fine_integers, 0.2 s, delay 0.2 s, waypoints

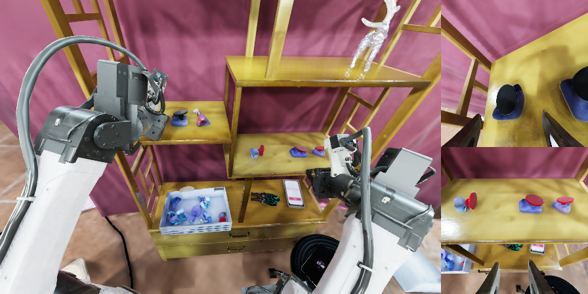R 216 -298 380, 88 0 -47, 1 -100 1, 29. L 345 158 494, 92 11 -37, -9 -87 -48, 65. Camera -86 1 724, 77 -8 -63, -8 -100 3
21614,-29826,37997,26907,158,16119,2871,34465,15777,49372,-22835,4897,-15000,6480

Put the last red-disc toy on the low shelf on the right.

21693,-29789,37938,26919,165,16157,2932,34336,16033,49547,-22826,4861,-14936,6578
